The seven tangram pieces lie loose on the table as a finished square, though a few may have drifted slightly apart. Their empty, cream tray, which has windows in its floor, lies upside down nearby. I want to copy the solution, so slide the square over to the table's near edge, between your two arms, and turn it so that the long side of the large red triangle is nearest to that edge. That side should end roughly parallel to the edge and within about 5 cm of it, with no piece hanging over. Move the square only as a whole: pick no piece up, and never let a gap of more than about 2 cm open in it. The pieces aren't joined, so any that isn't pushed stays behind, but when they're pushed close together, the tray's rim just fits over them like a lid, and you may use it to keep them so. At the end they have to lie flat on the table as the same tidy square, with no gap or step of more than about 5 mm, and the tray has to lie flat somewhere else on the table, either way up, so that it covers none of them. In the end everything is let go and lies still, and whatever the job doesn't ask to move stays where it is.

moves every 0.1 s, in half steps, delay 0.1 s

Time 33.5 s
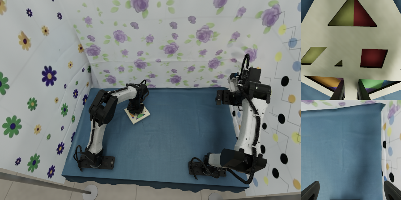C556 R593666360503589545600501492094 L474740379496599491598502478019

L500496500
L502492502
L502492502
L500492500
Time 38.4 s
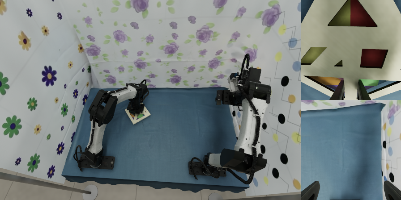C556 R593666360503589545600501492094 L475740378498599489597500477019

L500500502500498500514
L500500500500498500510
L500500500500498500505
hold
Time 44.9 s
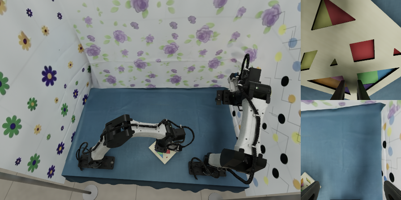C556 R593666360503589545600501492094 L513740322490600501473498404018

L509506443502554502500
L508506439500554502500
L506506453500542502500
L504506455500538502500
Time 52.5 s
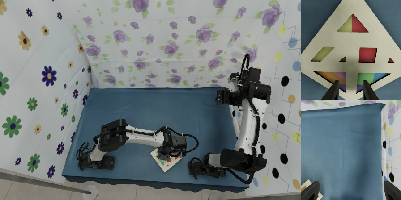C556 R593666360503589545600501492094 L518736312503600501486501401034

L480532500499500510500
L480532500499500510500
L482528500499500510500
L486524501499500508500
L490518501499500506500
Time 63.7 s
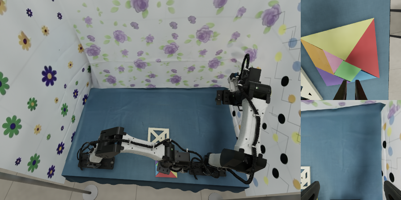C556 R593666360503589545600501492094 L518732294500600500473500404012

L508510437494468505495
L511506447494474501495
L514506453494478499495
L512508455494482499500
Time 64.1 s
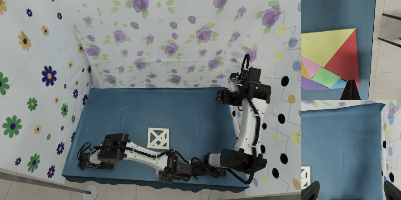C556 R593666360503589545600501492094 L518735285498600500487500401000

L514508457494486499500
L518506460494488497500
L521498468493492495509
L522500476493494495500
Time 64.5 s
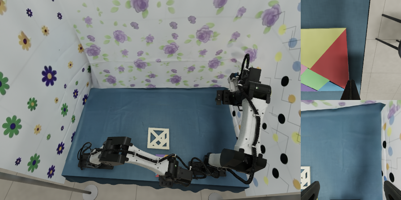C556 R593666360503589545600501492094 L517737281496600500494500400000

L520504482493496495500
L521508486493496495500
L521512488493496495500
L519510488493496495500
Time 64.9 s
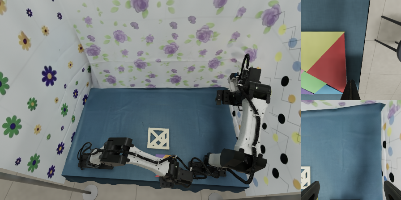C556 R593666360503589545600501492094 L518739281496600500496500400000

L515506487495498494500
L511502485496500496500
L509502487
L507502489
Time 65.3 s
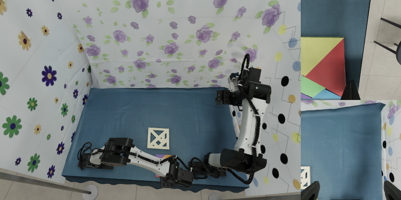C556 R593666360503589545600501492094 L519739280498600499497499400000

L507502489
L507500489
L507498491
L505498493
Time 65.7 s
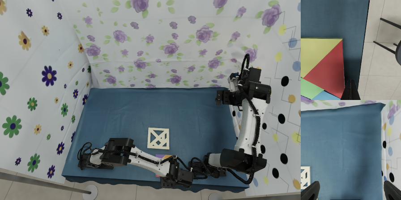C556 R593666360503589545600501492094 L519740280498600499497499400000

L508496495
L506496497
L506496497
hold
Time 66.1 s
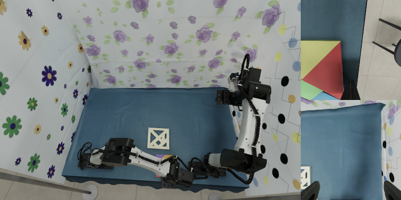C556 R593666360503589545600501492094 L520740279498600498497498400000

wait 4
L496506502
L495512507504500502500
L493516509
L493516509
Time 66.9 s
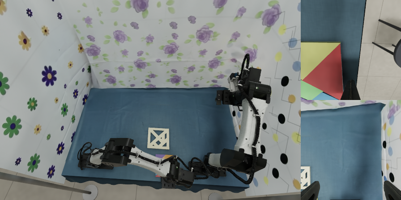C556 R593666360503589545600501492094 L521740279499600498497498400000

L493512511506500501500
L489512515508500503500
L488510519510500503500
L490510521512500503500
L490510525514500503500
L490510523514500503500
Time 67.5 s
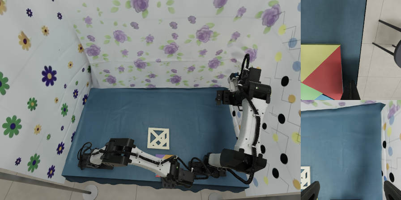C556 R593666360503589545600501492094 L521740279499600498497498400000

L490510521512500503500
L490508519512500503500
L490508519510500503500
L490508517510500503500
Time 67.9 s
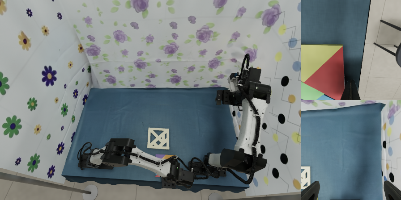C556 R593666360503589545600501492094 L521741280499600500497500400000

L489508515508500503500
L489506511506500503500
L489506507
L492504505
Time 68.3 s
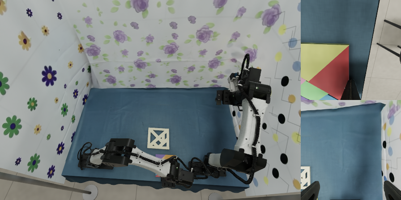C556 R593666360503589545600501492094 L521741282499600503497503400000

L494502503
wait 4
L505478493495500494490
L511458487491500489500
L515444487491500485500
L517432486490500481500
L500404500490496483516
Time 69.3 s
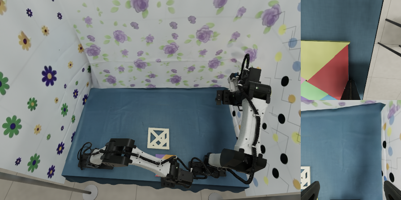C556 R593666360503589545600501492094 L520741282499600504497504400000

L481382516491494485516
L459386532491492491528
L442400544491490495516
L435420554492488499509
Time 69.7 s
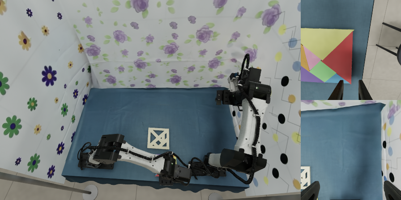C556 R593666360503589545600501492094 L517729284504600503499503400026

L450442541494492501500
L451446537494496499516
L447446537494498497516
L434440548494496497509
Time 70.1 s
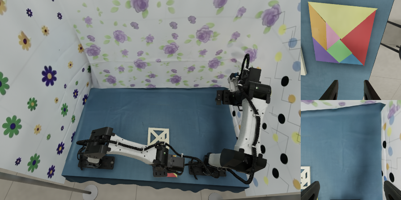C556 R593666360503589545600501492094 L509724292501600504505504400041

L451442539493498495500
L453444538493498493517
L445452539491500495517
L432452548492498497509
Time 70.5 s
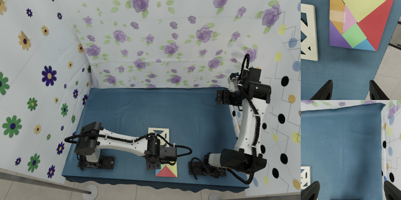C556 R593666360503589545600501492094 L501719299501600504508504400057

L447454535492498497500
L449454533491500495516
L443458533492500497516
L430458545492498497509
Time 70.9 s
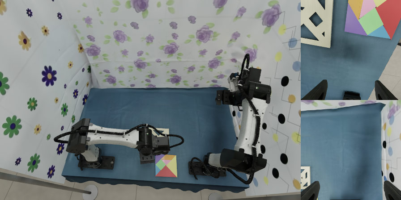C556 R593666360503589545600501492094 L493715307500600504512504401073

L445460531493500495500
L446462529493502495516
L448466527494502497516
L445466531492500497509
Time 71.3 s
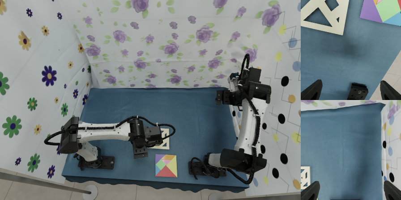C556 R593666360503589545600501492094 L484711315499600503516503401088

L448466527493500495500
L459470516493504495500
L465474509493504495500
L472478507493504495500
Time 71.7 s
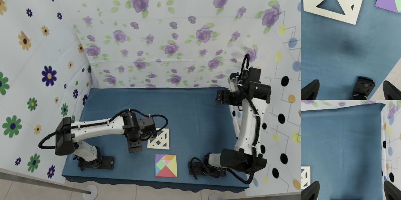C556 R593666360503589545600501492094 L477709321497600503519503402092

L474478504493502495500
L478478502493502493500
L480478502495502492500
L480478502495502492500
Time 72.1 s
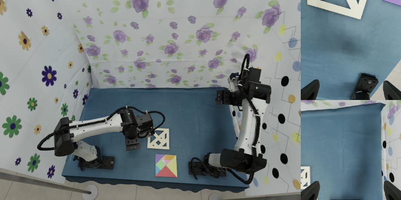C556 R593666360503589545600501492094 L474708323496600502519503402092

L480478500495500492500
L482480500495500492500
L487482495495502492500
L491482493495502492500
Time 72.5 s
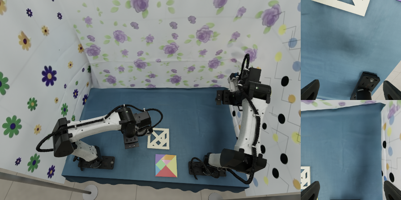C556 R593666360503589545600501492094 L472707325495600502521503402092

L493482491495504492500
L493482491495502490500
L495482492495502490500
L497486492495502492500
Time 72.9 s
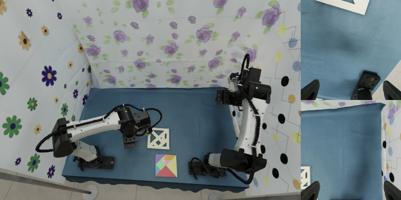C556 R593666360503589545600501492094 L472707325496600502520502402092

L499492492495502494500
L501498494
hold
hold
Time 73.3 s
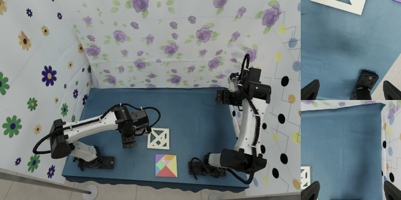C556 R593666360503589545600501492094 L471705324499600500519500402092

hold
hold
hold
hold
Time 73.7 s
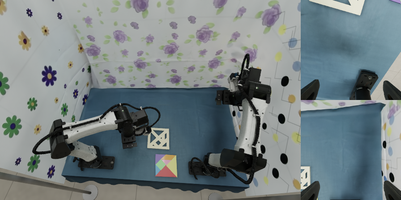C556 R593666360503589545600501492094 L471705324499600499519499402092

hold
hold
hold
hold
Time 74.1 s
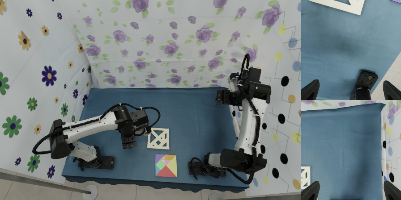C556 R593666360503589545600501492094 L471705324499600499519499402092

hold
hold
hold
hold
